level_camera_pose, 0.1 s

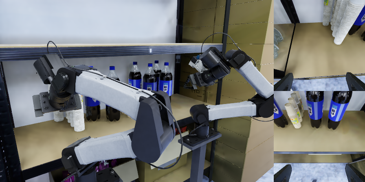R 270 209 893, -47 54 70, 83 -2 56, 92. L -282 228 622, -43 56 71, 86 0 51, 92. Camera 437, 0 26 97, 100 0 0
R568552473453554570583498556092 L430557405457556571586500551092

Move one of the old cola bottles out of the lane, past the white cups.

L430560412450551570581499559092
